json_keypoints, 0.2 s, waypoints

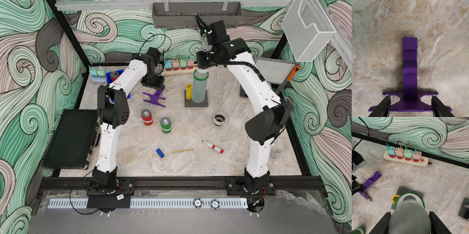R 469 -105 298, 64 20 -74, 31 -95 1, 48. L 487 126 94, 24 -9 -97, -35 -94 0, 52. Camera -157 2 876, 51 2 -86, 0 -100 -2
{"right": {"points": [391.5, -129.8, 387.1, 457.9, -72.9, 298.1, 479.3, -137.9, 298.9]}, "left": {"points": [458.4, 136.5, 210.4, 474.2, 91.8, 94.4, 499.5, 159.6, 94.3]}}

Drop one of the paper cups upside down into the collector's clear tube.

{"right": {"points": [399.5, -127.6, 371.3, 463.0, -68.6, 282.1, 486.2, -129.6, 282.1]}, "left": {"points": [458.8, 137.5, 206.0, 473.0, 93.3, 89.6, 498.7, 160.7, 89.5]}}
